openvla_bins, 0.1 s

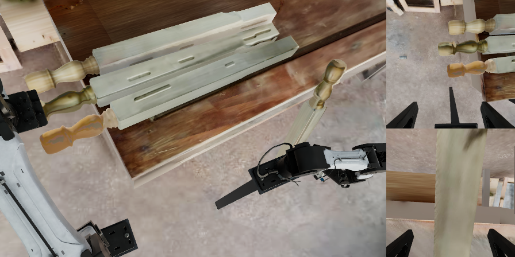R 513 104 1377, -51 -55 66, -85 45 -28, 95. L -345 -24 589, -31 -7 95, 91 -31 28, 79. Camera 896, 18 -37 -91

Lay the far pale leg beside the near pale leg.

128 128 128 128 128 128 255 128 128 128 128 128 128 211
